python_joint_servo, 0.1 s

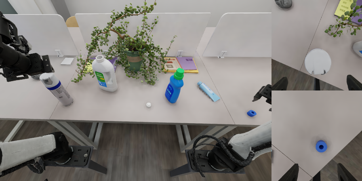R joints -51 93 68 -49 -2 -2, 222 -577 98, 19 -20 -96, -75 -67 -1, 63. L joints 22 65 74 -67 -1 -2, 251 414 247, 49 21 -85, 40 -92 0, 93. Camera -86 2 548, 64 3 -77, 3 -100 -1
right.servo_j([-0.893, 1.621, 1.184, -0.857, -0.026, -0.042])
right.gripper.move(0.063)
left.servo_j([0.383, 1.136, 1.290, -1.163, -0.019, -0.029])
left.gripper.move(0.093)

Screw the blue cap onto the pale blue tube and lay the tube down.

right.servo_j([-0.897, 1.630, 1.178, -0.857, -0.012, -0.031])
right.gripper.move(0.062)
left.servo_j([0.381, 1.141, 1.290, -1.163, -0.018, -0.032])
left.gripper.move(0.094)
